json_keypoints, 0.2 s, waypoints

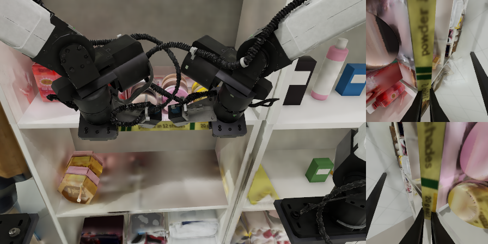R 216 -132 419, 52 -3 -85, 85 -1 52, 12. L 216 113 422, 54 3 -84, -84 1 -54, 13. Camera -230 13 769, 79 -11 -60, -10 -99 5
{"right": {"points": [153.2, -129.2, 521.1, 202.0, -132.2, 410.3, 229.7, -132.4, 427.2]}, "left": {"points": [151.5, 109.9, 522.9, 202.3, 113.5, 413.0, 230.2, 113.1, 430.9]}}

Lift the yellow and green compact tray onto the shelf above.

{"right": {"points": [187.8, -131.1, 517.1, 240.7, -131.0, 408.9, 257.9, -130.7, 419.1]}, "left": {"points": [188.1, 114.0, 519.2, 241.1, 112.7, 411.1, 258.2, 112.2, 421.3]}}
